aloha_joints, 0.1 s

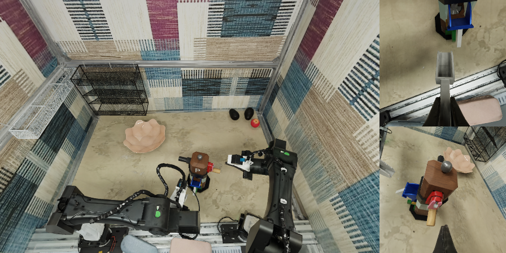R joints -23 63 62 -85 -62 -110, 207 -232 247, 38 79 -48, 91 -22 36, 0. L joints -94 95 87 -74 -28 -69, 61 -24 181, 45 -15 -88, -37 -93 -3, 12. Camera -132 -73 893, 64 -1 -77, -3 -100 -1
[-1.643, 1.657, 1.519, -1.297, -0.491, -1.206, 0.13, -0.407, 1.099, 1.087, -1.481, -1.077, -1.921, 0.00]

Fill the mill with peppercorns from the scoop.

[-1.649, 1.315, 1.146, -1.064, -0.586, -1.072, 0.00, -0.407, 1.099, 1.087, -1.481, -1.077, -1.921, 0.00]
